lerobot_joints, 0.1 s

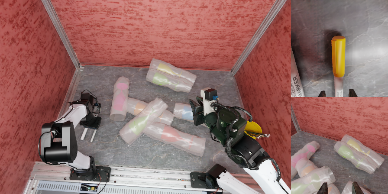R joints 39 45 62 -32 13 4, 245 -158 373, 88 41 -26, 42 -91 0, 30. L joints 8 89 49 -50 0 15, 243 332 31, 0 0 -100, -14 -99 0, 29. Camera -108 20 941, 53 3 -85, 6 -100 0
{"right_j1.pos": 38.9, "right_j2.pos": 45.1, "right_j3.pos": 61.6, "right_j4.pos": -32.0, "right_j5.pos": 12.7, "right_j6.pos": 3.9, "right_grip.pos": 32, "left_j1.pos": 8.0, "left_j2.pos": 88.8, "left_j3.pos": 49.4, "left_j4.pos": -50.1, "left_j5.pos": 0.0, "left_j6.pos": 15.4, "left_grip.pos": 31}

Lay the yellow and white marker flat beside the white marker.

{"right_j1.pos": 38.9, "right_j2.pos": 45.1, "right_j3.pos": 61.6, "right_j4.pos": -32.0, "right_j5.pos": 12.7, "right_j6.pos": 3.9, "right_grip.pos": 33, "left_j1.pos": 8.1, "left_j2.pos": 84.7, "left_j3.pos": 59.3, "left_j4.pos": -64.3, "left_j5.pos": 0.2, "left_j6.pos": 16.0, "left_grip.pos": 42}
